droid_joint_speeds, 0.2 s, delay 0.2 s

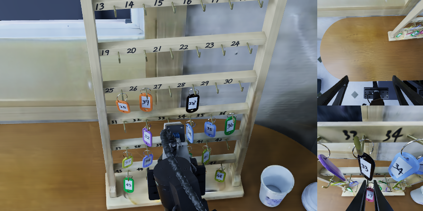R joints 31 101 64 13 23 10, 472 -26 196, 92 9 -38, 10 -100 0, 17. L joints 14 77 99 -84 6 12, 272 278 321, 48 1 -88, 1 -100 -1, 93. Camera -4 4 949, 62 -1 -78, 0 -100 1

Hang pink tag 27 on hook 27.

[0.05, -0.01, 0.02, -0.02, 0.00, 0.00, 0.86, 0.00, 0.00, 0.00, 0.00, 0.00, 0.00, 0.00]
